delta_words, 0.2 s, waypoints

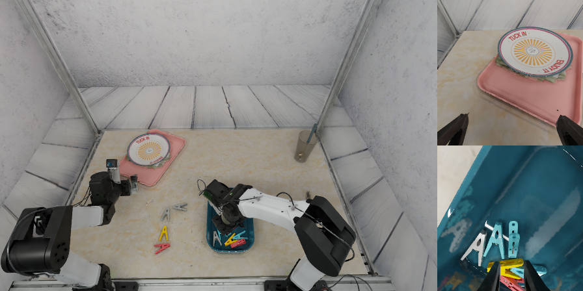R 27 818 354, -8 99 13, 80 -1 60, 28. L -387 786 540, -6 45 89, 100 2 5, 93. Camera 875, 0 74 67, 100 0 0

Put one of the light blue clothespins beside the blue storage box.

R left 8 up 5 away 12 tipaway 3 cw 3 tipleft 3 close 1 L right 0 tipaway 0
